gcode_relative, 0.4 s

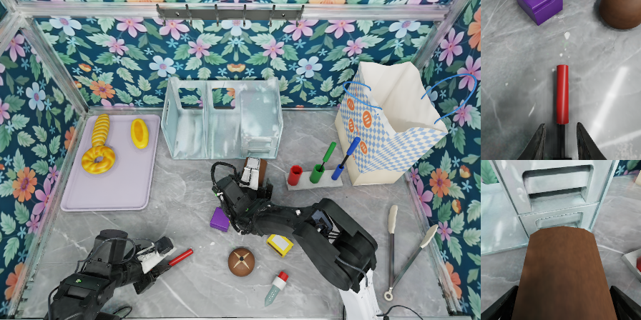R 425 -53 48, 85 -22 -48, -25 -97 1, 92. L 170 192 47, 35 -55 -76, -85 -52 -1, 31. Camera -5 -2 853, 53 -1 -85, 0 -100 1

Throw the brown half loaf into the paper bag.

T1 G91 G1 X4.5 Y-1.0 Z-4.2 A-0.1 B-0.3 C0.1 S92.5
T2 G91 G1 X-2.7 Y3.8 Z8.2 A-0.1 B0.2 C0.0 S32.9
